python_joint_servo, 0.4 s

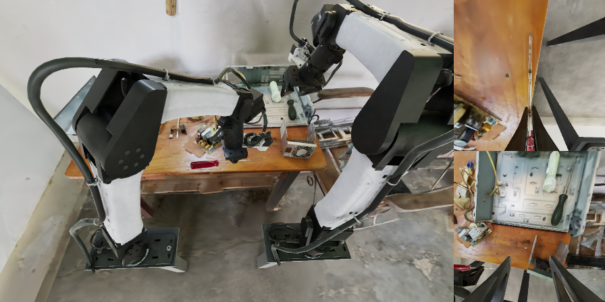R joints -3 102 97 -65 -8 -9, 408 -229 190, 35 13 -93, 14 -99 -9, 57. L joints -46 112 82 -59 5 37, 248 -42 53, -4 -8 -100, -99 -13 5, 4. Camera -81 5 560, 58 -4 -81, -4 -100 2
right.servo_j([-0.058, 1.788, 1.700, -1.143, -0.137, -0.153])
right.gripper.move(0.057)
left.servo_j([-0.796, 1.955, 1.429, -1.023, 0.094, 0.646])
left.gripper.move(0.004)

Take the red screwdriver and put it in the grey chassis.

right.servo_j([-0.058, 1.788, 1.700, -1.144, -0.137, -0.153])
right.gripper.move(0.058)
left.servo_j([-0.790, 1.905, 1.477, -1.054, 0.092, 0.661])
left.gripper.move(0.000)
